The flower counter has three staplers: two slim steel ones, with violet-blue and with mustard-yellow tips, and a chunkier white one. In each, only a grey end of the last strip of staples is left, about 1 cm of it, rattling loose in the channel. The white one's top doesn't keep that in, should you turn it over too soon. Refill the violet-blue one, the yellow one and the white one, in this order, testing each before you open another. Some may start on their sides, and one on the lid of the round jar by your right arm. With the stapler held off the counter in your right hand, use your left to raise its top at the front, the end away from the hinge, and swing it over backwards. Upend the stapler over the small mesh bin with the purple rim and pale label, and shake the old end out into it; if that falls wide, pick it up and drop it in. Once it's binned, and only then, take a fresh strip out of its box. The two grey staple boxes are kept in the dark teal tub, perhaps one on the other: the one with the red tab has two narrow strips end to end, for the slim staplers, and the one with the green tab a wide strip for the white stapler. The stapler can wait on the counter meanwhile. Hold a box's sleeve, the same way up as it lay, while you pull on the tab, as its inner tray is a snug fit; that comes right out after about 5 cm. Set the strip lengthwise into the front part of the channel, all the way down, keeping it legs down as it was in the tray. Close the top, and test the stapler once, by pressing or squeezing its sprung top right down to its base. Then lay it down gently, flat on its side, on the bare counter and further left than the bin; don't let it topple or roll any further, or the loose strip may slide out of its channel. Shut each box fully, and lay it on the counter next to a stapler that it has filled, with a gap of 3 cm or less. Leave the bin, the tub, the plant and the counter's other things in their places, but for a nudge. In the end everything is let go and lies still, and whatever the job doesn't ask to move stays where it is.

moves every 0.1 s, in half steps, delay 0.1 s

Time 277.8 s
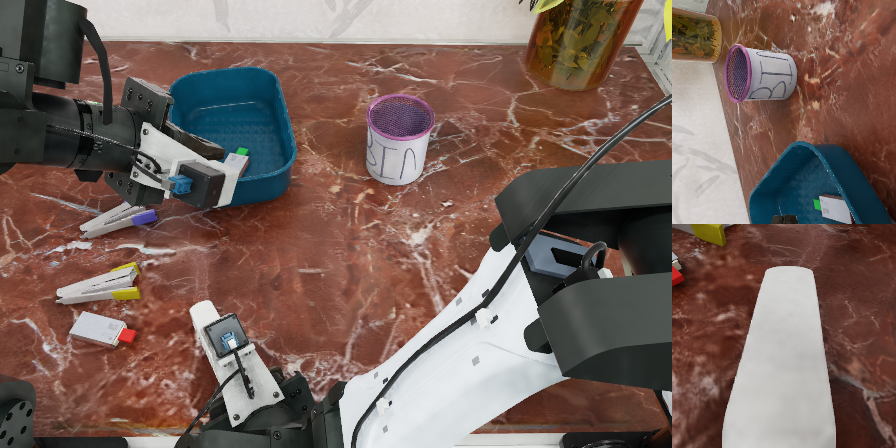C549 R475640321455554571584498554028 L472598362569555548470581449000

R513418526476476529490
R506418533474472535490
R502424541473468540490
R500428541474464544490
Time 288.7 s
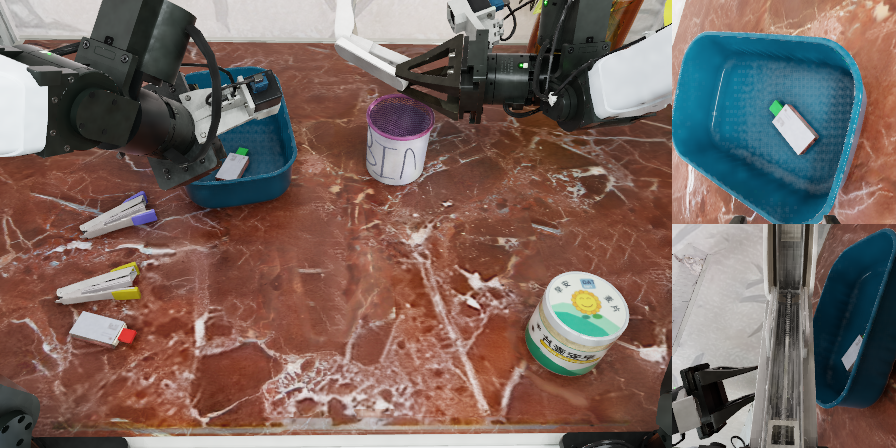C549 R519598397403512519517594530028 L466608378518573566544555428035

R494500500336514529490 L494528524479446481509
R494500500332516530490 L493532522477446481506
R494500500375510521490 L491534521477446483505
R494500500419504514490 L491536521477446483500
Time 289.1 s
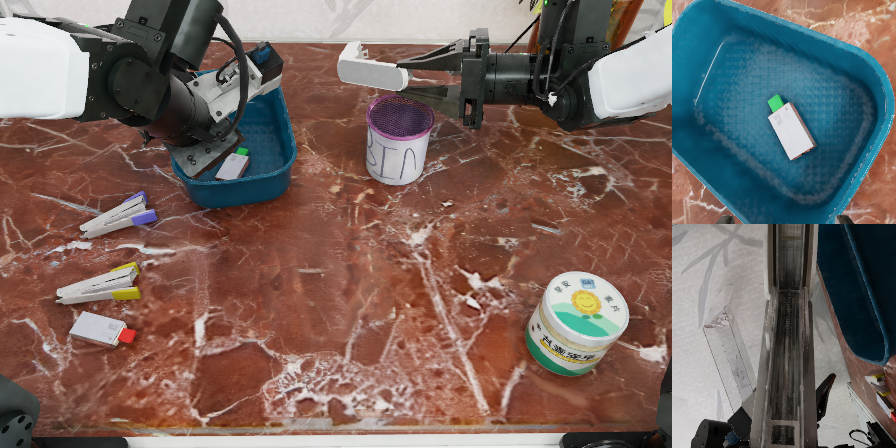C549 R519598397403512520503591459028 L466611383511578562564541436045

R494486500456500507490 L490538519477444483500
R494472500474498504490 L490540517475444484500
R494488500484496504490 L485542516475444484500
R495504497490496502490 L483544515475444484500
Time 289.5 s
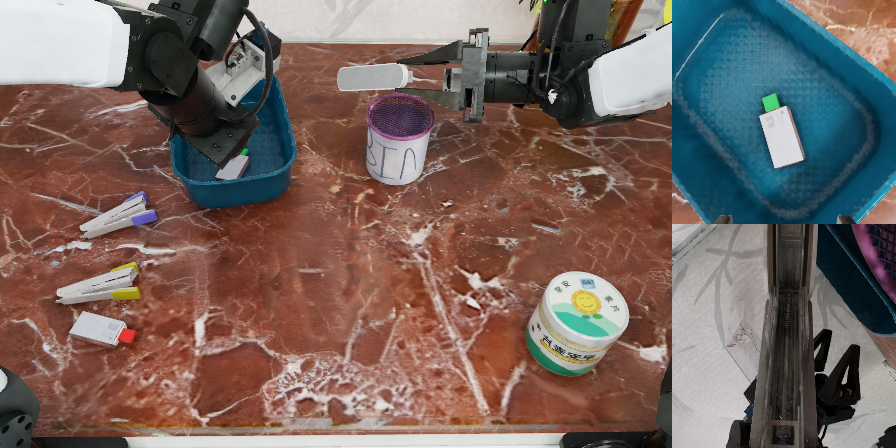C549 R519598397403513520498579439028 L468615387507584555581527448047

R495506495494496501490 L482546511473444484500
R495506495494494501490 L486548510473446484500
R495506495540488494490 L489550507473448484500
R495508495585484485490 L491552504473448484500
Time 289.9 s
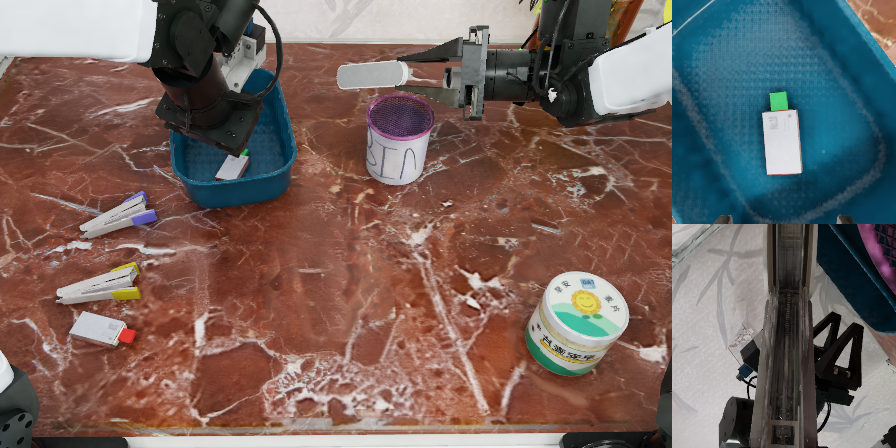C549 R519597397403512520498580440028 L467619391502589546594514468047

R495508495625480479490 L490556501471448483500
R495508495645476476490 L490558501471448483500
R495508495654476474490 L488546495479460489500
R495510495660474472490 L489534488484474496500
